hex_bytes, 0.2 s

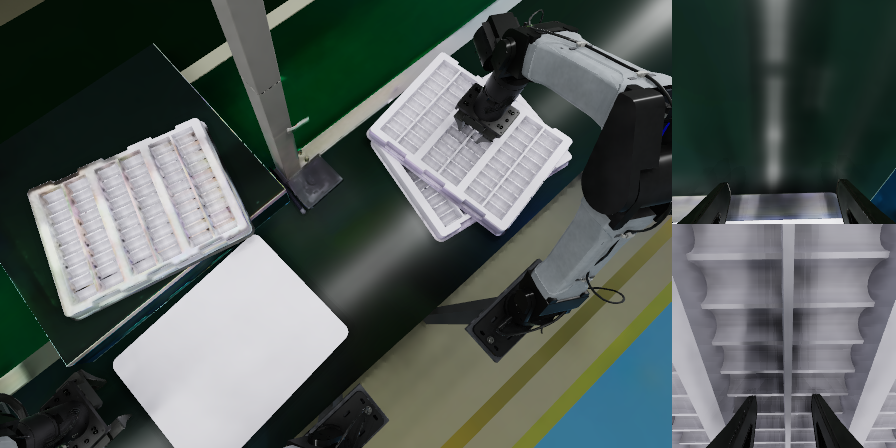R 284 680 384, 0 100 -1, 76 -1 -65, 41. L -400 707 -136, 9 99 10, -70 -1 71, 77. Camera 733, 0 96 26, 100 0 0

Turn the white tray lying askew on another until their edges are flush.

8017FD8048008008008FA7F97F38117EE8008032DC
